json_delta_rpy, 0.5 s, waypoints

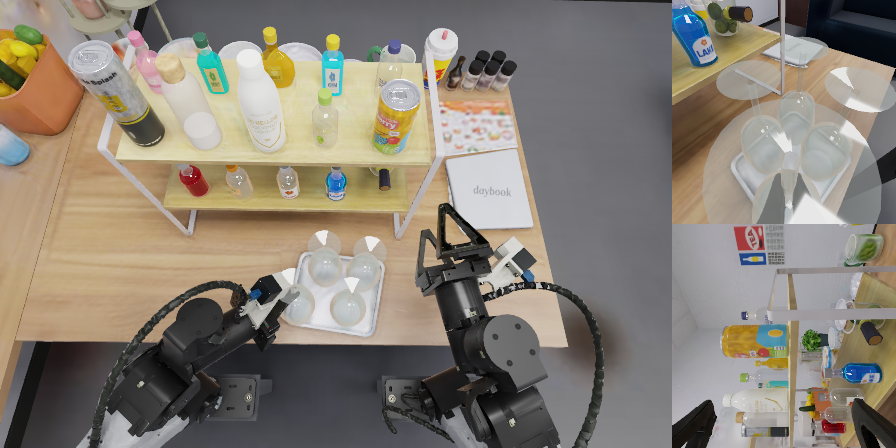R 241 -165 351, 98 20 1, 1 1 -100, 93. L 172 51 193, 56 -73 -40, -79 -61 1, 8. Camera 46 -16 828, 38 -1 -93, 1 -100 2

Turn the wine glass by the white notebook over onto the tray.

{"right": {"position": {"x": 3.2, "y": 0.2, "z": -7.5}, "rotation": {"roll": -0.5, "pitch": 1.3, "yaw": -0.1}}, "left": {"position": {"x": 3.4, "y": -6.2, "z": 5.3}, "rotation": {"roll": -2.8, "pitch": -2.7, "yaw": -0.4}, "grip": 0.00}}
